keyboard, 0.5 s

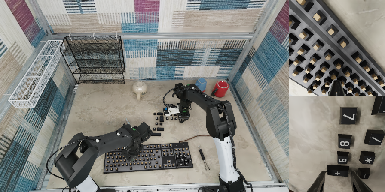R 211 880 530, 1 100 -8, 3 8 100, 41. L -72 870 297, -1 100 -3, 66 3 75, 0. Camera 899, -1 78 63, 100 2 0

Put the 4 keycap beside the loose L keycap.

R> a4 r42 s18 k1 x2
